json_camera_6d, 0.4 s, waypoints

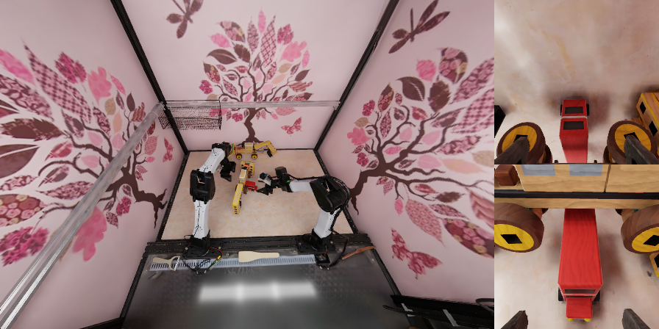R 81 145 933, -84 19 50, 20 -75 63, 72. L -105 76 929, 24 67 70, 26 -74 62, 72. Camera 871, 0 -64 -77
{"right": {"position": [0.081, 0.145, 0.933], "rotation": [-0.498, -0.627, -0.599, 0.197, -0.755, 0.626], "gripper": 0.072}, "left": {"position": [-0.105, 0.076, 0.929], "rotation": [-0.937, -0.033, 0.347, 0.257, -0.738, 0.624], "gripper": 0.072}}

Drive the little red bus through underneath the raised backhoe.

{"right": {"position": [0.033, 0.146, 0.955], "rotation": [-0.493, -0.634, -0.596, 0.216, -0.752, 0.623], "gripper": 0.073}, "left": {"position": [-0.105, 0.075, 0.929], "rotation": [-0.937, -0.033, 0.347, 0.257, -0.738, 0.624], "gripper": 0.072}}
